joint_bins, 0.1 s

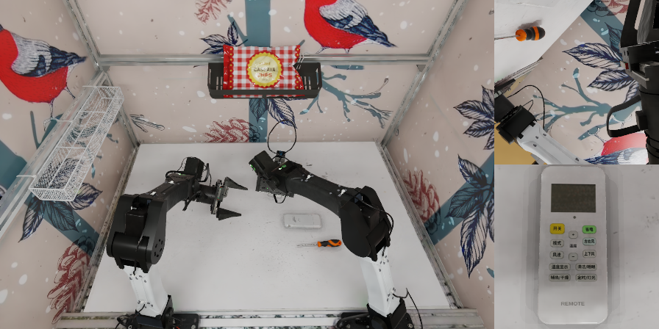R joints 40 125 103 -46 27 47, 437 -42 95, 55 -13 -83, -22 -98 1, 85. L joints -10 107 67 -32 74 -64, 330 85 155, -7 -96 -26, 68 -24 69, 84. Camera -126 70 885, 64 -1 -77, -1 -100 0

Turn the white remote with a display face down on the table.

126 132 129 132 127 126 236 128 127 126 131 128 126 231
